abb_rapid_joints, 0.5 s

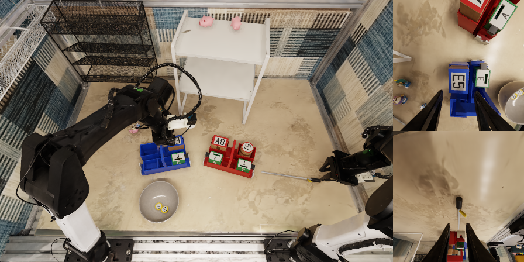R joints -39 97 63 -63 -15 60, 229 -433 67, 5 28 -96, -98 18 0, 29. L joints -27 109 91 -60 11 52, 349 97 124, 8 -26 -96, -98 -19 -3, 52. Camera -2 0 744, 52 1 -86, 0 -100 -1
T_ROB_R: MoveAbsJ [-38.5,97.5,62.8,-62.7,-15.2,60.1], vmax, fine, tool0;
T_ROB_R: g_MoveTo 28.9;
T_ROB_L: MoveAbsJ [-26.6,108.5,90.6,-60.2,10.8,51.9], vmax, fine, tool0;
T_ROB_L: g_MoveTo 52.0;

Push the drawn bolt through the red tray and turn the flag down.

T_ROB_R: MoveAbsJ [-39.3,101.0,58.9,-54.7,-15.3,58.8], vmax, fine, tool0;
T_ROB_R: g_MoveTo 28.4;
T_ROB_L: g_MoveTo 51.3;
